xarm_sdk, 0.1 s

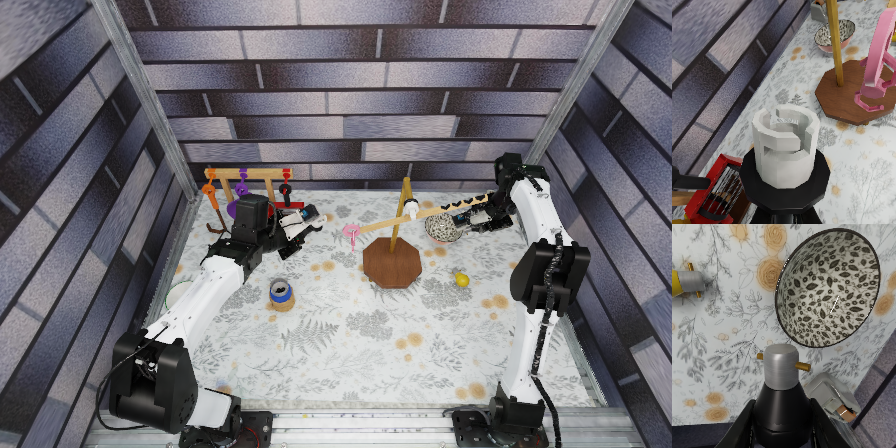R 488 -352 134, 23 5 -97, 94 26 24, 38. L 394 131 238, 62 -61 -49, -78 -47 -41, 13. Camera -120 59 893, 63 0 -78, 0 -100 0
right.set_servo_cartesian([487.9, -352.0, 134.4, 166.4, 0.9, 105.6])
right.set_gripper_position(342)
left.set_servo_cartesian([394.4, 130.8, 237.8, -140.3, -50.2, -91.3])
left.set_gripper_position(120)

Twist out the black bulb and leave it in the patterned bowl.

right.set_servo_cartesian([537.9, -308.6, 109.0, 162.8, 1.5, 112.7])
right.set_gripper_position(0)
left.set_servo_cartesian([424.6, 101.5, 233.6, -142.6, -50.6, -84.6])
left.set_gripper_position(0)
